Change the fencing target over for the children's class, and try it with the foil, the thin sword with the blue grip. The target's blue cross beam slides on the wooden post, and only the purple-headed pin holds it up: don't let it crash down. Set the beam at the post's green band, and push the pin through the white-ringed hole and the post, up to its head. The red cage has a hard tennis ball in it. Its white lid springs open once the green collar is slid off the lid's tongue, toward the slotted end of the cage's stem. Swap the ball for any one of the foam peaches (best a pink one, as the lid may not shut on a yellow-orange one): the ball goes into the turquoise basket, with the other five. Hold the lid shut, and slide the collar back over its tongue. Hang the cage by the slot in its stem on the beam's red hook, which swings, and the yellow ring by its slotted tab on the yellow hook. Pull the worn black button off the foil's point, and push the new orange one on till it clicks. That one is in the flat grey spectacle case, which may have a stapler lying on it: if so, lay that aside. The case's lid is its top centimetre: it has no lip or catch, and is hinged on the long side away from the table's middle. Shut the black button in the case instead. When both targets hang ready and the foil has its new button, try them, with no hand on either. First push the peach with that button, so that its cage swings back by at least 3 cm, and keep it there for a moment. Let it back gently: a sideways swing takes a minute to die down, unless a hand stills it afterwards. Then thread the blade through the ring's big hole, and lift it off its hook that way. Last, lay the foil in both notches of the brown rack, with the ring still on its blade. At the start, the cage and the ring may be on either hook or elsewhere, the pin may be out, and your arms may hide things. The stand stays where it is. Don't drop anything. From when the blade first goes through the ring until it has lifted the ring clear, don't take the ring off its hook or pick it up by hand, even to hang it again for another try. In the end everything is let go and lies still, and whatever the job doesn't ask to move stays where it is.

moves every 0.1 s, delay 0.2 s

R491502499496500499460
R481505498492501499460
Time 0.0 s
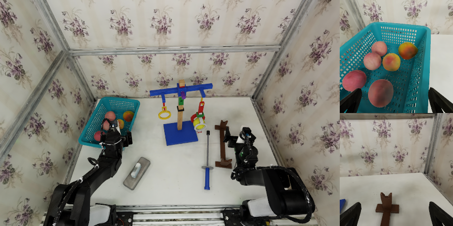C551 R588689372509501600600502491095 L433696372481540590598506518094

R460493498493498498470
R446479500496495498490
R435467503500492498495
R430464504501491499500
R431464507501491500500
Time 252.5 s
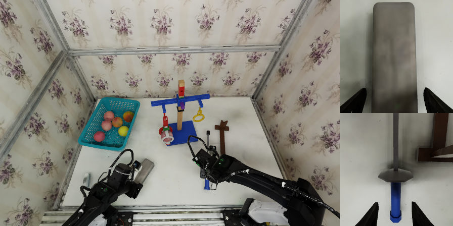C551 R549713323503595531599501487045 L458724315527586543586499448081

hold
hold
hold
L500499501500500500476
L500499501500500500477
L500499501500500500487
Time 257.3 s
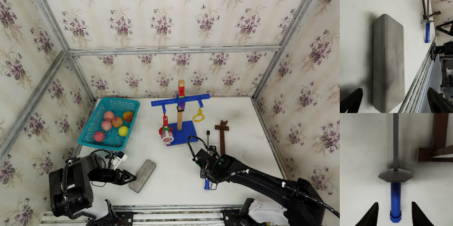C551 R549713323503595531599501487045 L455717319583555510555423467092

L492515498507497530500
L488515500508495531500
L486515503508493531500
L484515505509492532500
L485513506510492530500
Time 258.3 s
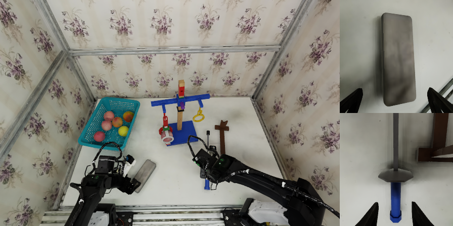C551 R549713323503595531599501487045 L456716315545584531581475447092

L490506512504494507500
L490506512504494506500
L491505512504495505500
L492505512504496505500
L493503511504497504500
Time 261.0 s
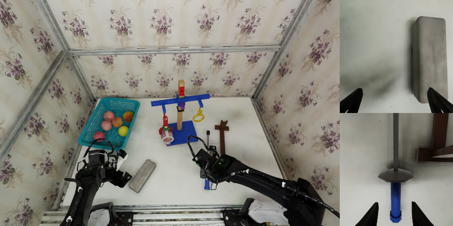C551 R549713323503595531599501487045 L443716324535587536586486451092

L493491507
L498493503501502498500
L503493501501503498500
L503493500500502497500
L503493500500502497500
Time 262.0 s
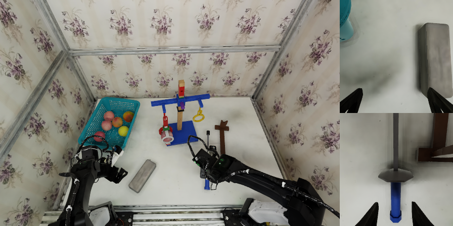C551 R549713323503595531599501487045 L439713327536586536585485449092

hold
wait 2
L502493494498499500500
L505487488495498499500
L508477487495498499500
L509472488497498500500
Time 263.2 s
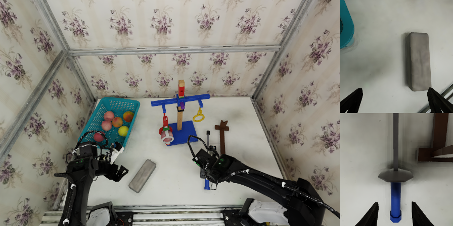C551 R549713323503595531599501487045 L442701326539585536584484448092

L499502497
L498501498
L498501498
L498501499
hold
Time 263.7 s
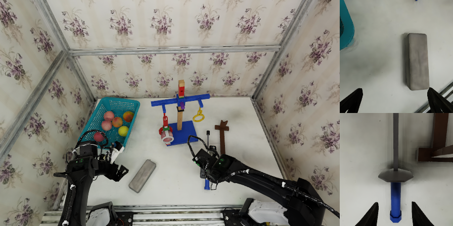C551 R549713323503595531599501487045 L443700325538585536584484449092

hold
hold
hold
hold
L502509498502494504488
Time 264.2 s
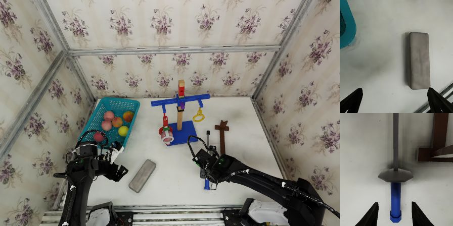C551 R549713323503595531599501487045 L442700325536586536585485449092

L503516496504488509488
L514526486506487511493
L520529482508486511500
L527528478505494506500
L529525478502501502500
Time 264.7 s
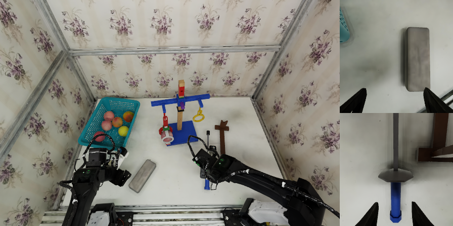C551 R549713323503595531599501487045 L448705320529587540586494450081

L515514491
L503508500501494501500
L496502507503492500500
L497501508503494500500
L498501506502497500500
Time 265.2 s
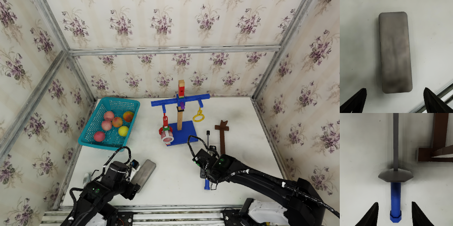C551 R549713323503595531599501487045 L457712311528587540584498445081

L498502505
L499502504
L499502503
L499501502
hold
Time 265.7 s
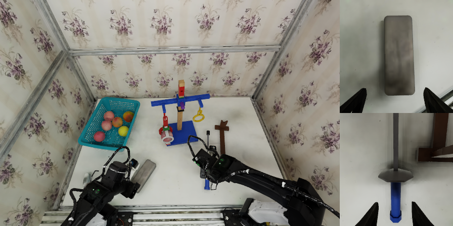C551 R549713323503595531599501487045 L457712313527586543585499448081

hold
hold
hold
L510499516504499498500
L520497532509498496500
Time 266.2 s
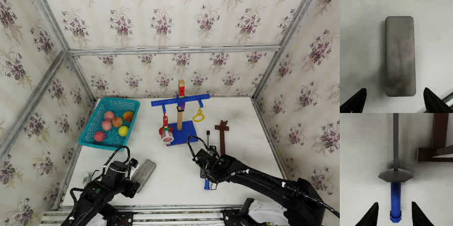C551 R549713323503595531599501487045 L457712313527586543586499449081

L527502538508498496500
L530505538507498496500
L526507531505499496500
L522509525504499497500
L512513511501499498500
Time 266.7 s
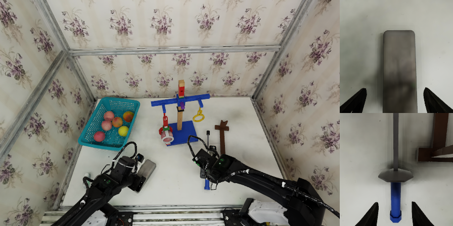C551 R549713323503595531599501487045 L462716321526586544586500449081

L506515502499500500500
L502511498
L502505498
L503499500
L503498501
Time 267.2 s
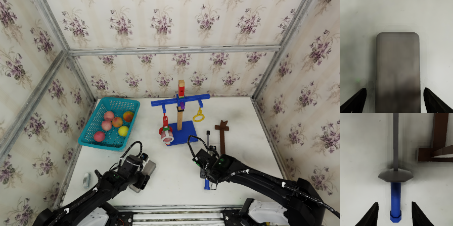C551 R549713323503595531599501487045 L465723324525587542586500449081

L503498500
L503498500
L502499499
hold
hold
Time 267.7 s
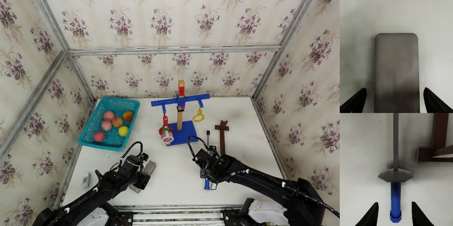C551 R549713323503595531599501487045 L466723324525587542586500449081

hold
L500499500501500499477
L500499500501500499477
L500499500500500500487
hold
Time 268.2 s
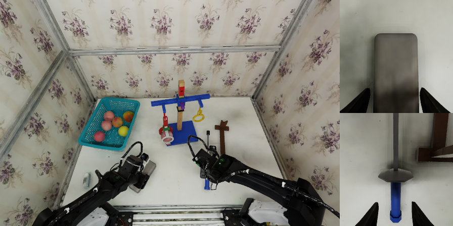C551 R549713323503595531599501487045 L466723324526587542586499449066

hold
hold
L500500501500500500506
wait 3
L500500500500500500514
L500500500500500500505
L500499500
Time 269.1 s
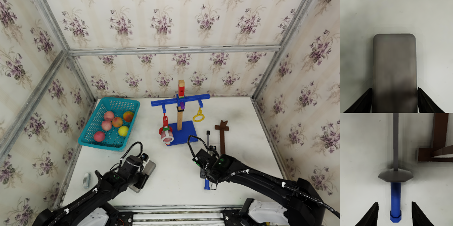C551 R549713323503595531599501487045 L466723324526587543586499449064

L500497501500500500495
L500497500
L501497500
L501497500
L501497500
L500497501
L500497501
L500498500
L501498500
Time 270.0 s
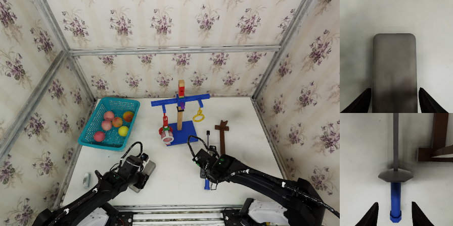C551 R549713323503595531599501487045 L466723324526587542586499449067

hold
hold
hold
hold
L500500500500500500490
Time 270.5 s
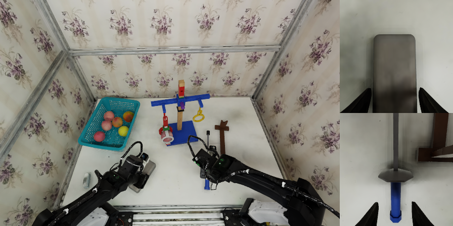C551 R549713323503595531599501487045 L466723324525587542586499449067

L500500500500500500490
L500500500500500500494
hold
hold
hold
L500500500500500500506
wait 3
L500500500500500500514
L500500500500500500505
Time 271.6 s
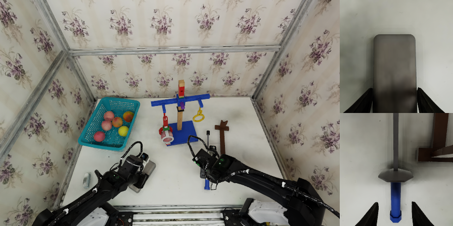C551 R549713323503595531599501487045 L466723324525587542586499449061

L500499500
L500497501501500500495
L500497501
L500498501
hold
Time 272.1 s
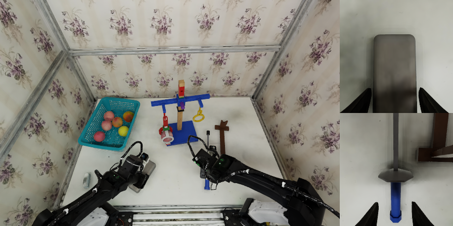C551 R549713323503595531599501487045 L466722324525587542586499449067

hold
hold
L500499500500500500490
L500499500500500500490
L500499500500500500494
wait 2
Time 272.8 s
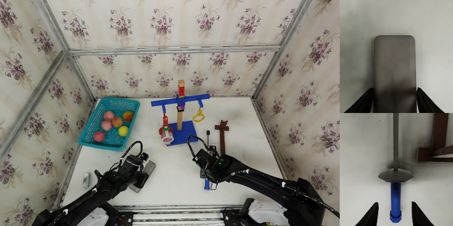C551 R549713323503595531599501487045 L466722324526587542586499449061

hold
L500500500500500500506
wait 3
L505498497496503493500
L510496493492506486500
L510494493490506482500
L509493493490507481500
L508493494491506482500
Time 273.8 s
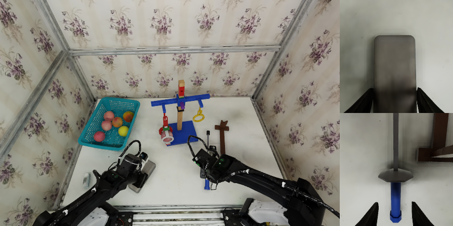C551 R549713323503595531599501487045 L466722324530587539586493450061

L508493495491506482500
L504495499492504486500
L499497503493501489500
L500498502496502492500
L503499499498503494500
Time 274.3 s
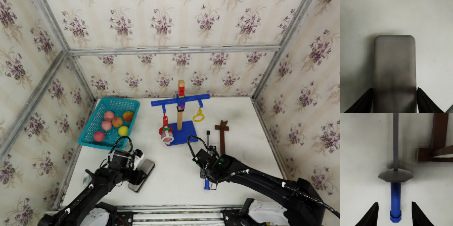C551 R549713323503595531599501487045 L465720325545584531584473453061

L506500497498504495500
L506500497498503496500
L506500497498503496500
L505500497498502496500
L504500498499502497500
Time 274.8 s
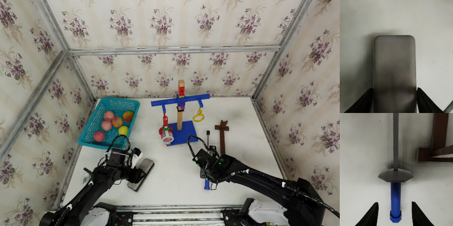C551 R549713323503595531599501487045 L464719325547583530583470453061

L503500499
hold
hold
hold
hold
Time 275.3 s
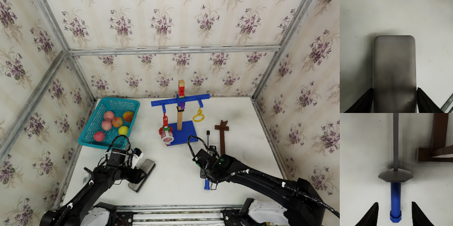C551 R549713323503595531599501487045 L465719325550582528581467452061

hold
L504496496496503491500
L508492492492506483500
L507490493490506478500
L506488493489506476500
L504488494489505476500
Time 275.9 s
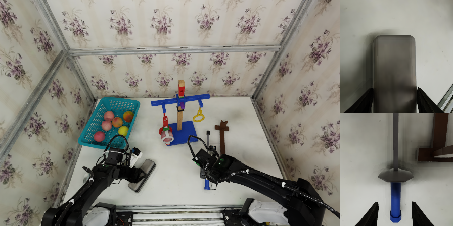C551 R549713323503595531599501487045 L465719325557579524578458454061

L503488495489504477500
L502489495489504478500
L501489495489503478500
L498494498490502482500
L497498499491500486500
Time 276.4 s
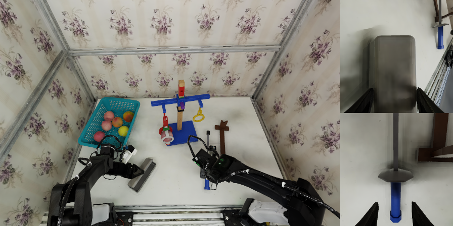C551 R549713323503595531599501487045 L463717326575564514564434461061

L500498497493501490500
L502497495496501494500
L503497493497501497500
L503497492497501497500
L503498492497501497500
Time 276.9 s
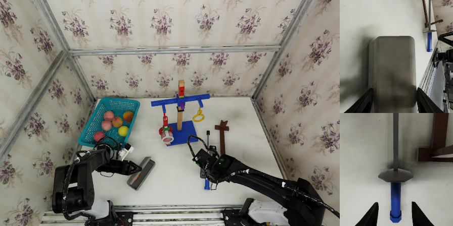C551 R549713323503595531599501487045 L462717329583555510555424466061

L503498492496501497500
L502498493496500498500
L502499494497500498500
L501499496497500498500
L501500497
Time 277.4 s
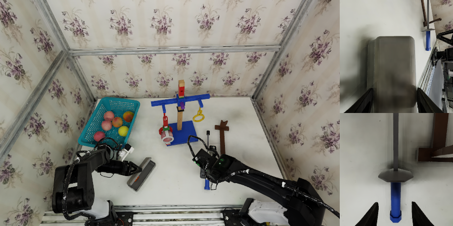C551 R549713323503595531599501487045 L462716328583555509554423466061

L501500498
hold
hold
hold
hold
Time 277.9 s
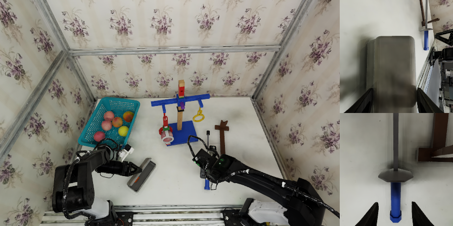C551 R549713323503595531599501487045 L462716327584553508553421467061

L500500500500499501532
L500500500500499501532
L500501500500500501520
hold
hold
hold
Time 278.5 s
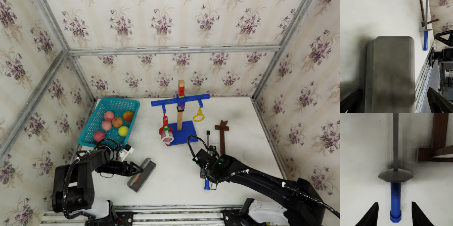C551 R549713323503595531599501487045 L462716327584553508553421468092

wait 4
L496504503504498509500
L492508506506497517500
L491508506509496523500
L491509505510496527500
L491509503510495528500
L490508503510494529500
L489508504511493529500
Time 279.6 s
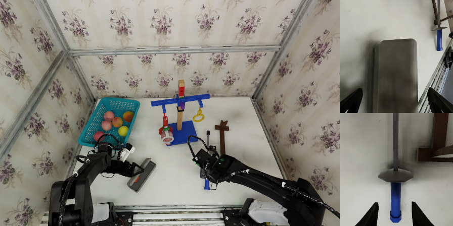C551 R549713323503595531599501487045 L462716328574565515565435461092

L488507505512492529500
L489506505512493527500
L491504505512493525500
L496503503510496518500
L502502501508499512500
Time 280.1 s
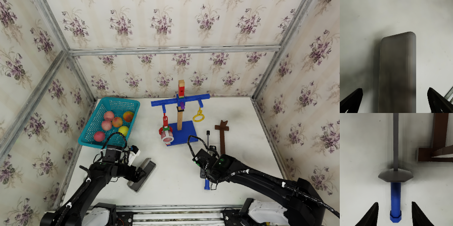C551 R549713323503595531599501487045 L462715326548583528582469452092

L499503503505498507500
L497502505504497505500
L495502507503497503500
L496502507503497503500
L497502506503498502500
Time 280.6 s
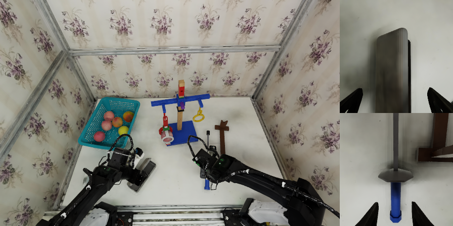C551 R549713323503595531599501487045 L464716325539586533584481449092

L497502506503498502500
L498501505502498501500
L499500504
L499500502
hold
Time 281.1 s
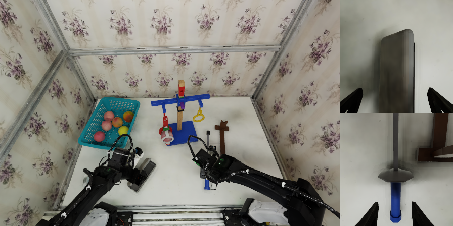C551 R549713323503595531599501487045 L463716326537586535585483450092

hold
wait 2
L499508503501502500500
L498515507503503499500
L493515504500504500500
L488509502498504500500
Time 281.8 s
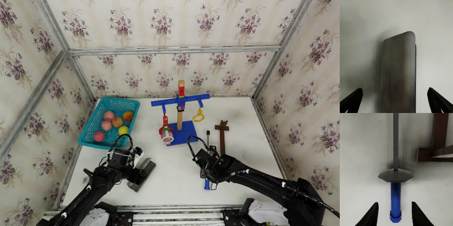C551 R549713323503595531599501487045 L463717327537585536585484450092

L489495504499504499500
L491488504499504499500
L492483505500504498500
L492479508501504498500
L490481509501504498500
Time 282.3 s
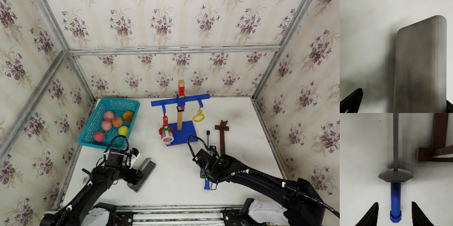C551 R549713323503595531599501487045 L457720328535587534586484451092

L490482509500505499500
L489484510500505499500
L489485510501505498500
L487486511501503498500
L486488512501501498500
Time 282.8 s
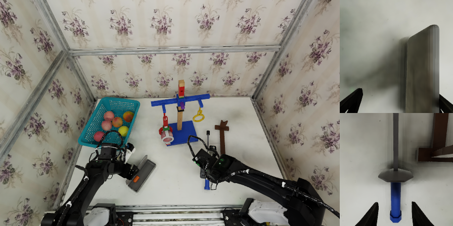C551 R549713323503595531599501487045 L451715332535587535586485451092

L492489509
L498491505501503498500
L503492502501504498500
L503493502501503498500
L503492502501502498500
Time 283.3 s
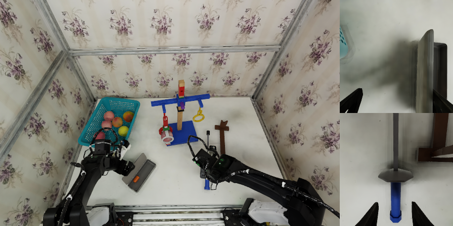C551 R549713323503595531599501487045 L446714335535587536587486452092

L503492502501502498500
L503493502
L502496501
hold
hold
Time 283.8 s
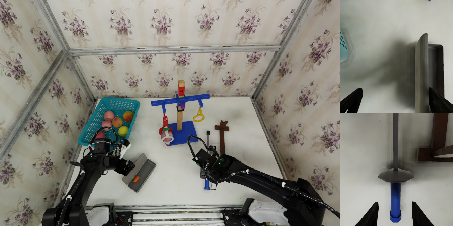C551 R549713323503595531599501487045 L447712336536586537585485450092

hold
hold
hold
L501494494497499500500
L503488488494499500500
L505479487495499500500
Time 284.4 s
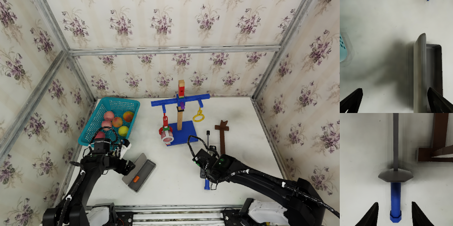C551 R549713323503595531599501487045 L447712335537586536585484450092

L508473488497499500500
L509472492500499500500
L509473497503500501500
L505484498
L501493497
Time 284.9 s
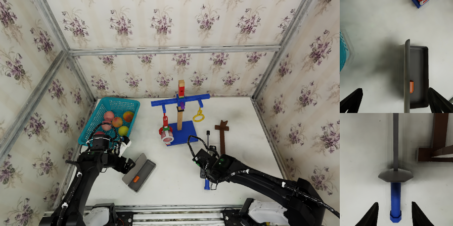C551 R549713323503595531599501487045 L449702334538586535584483449092

L499499497
L498500497
L498500499
L498499499
hold
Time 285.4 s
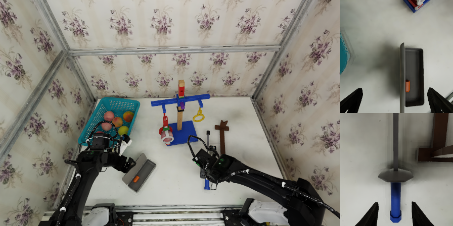C551 R549713323503595531599501487045 L450700334539585535584483449092

hold
hold
hold
hold
hold
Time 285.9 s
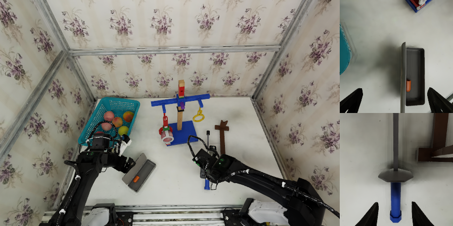C551 R549713323503595531599501487045 L450699334537586536585485450092

L503503492498505506464
L504504485496510513464
L510504480496518519480
L512501479498524523500
L513502481499529525500
